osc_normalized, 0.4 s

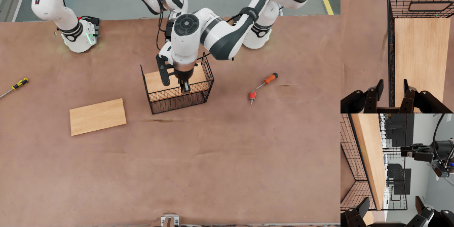R 236 2 207, 97 -23 0, 0 0 100, 89. L 427 72 240, -1 -1 -100, -98 -22 1, 45. Camera 858 30 1040, -36 -1 -93, 1 100 -2

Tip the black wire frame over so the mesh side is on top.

[0.000, 0.000, 0.000, 0.000, 0.000, 0.000, -0.99, 0.004, -0.001, -0.084, 0.000, 0.000, 0.000, 0.01]
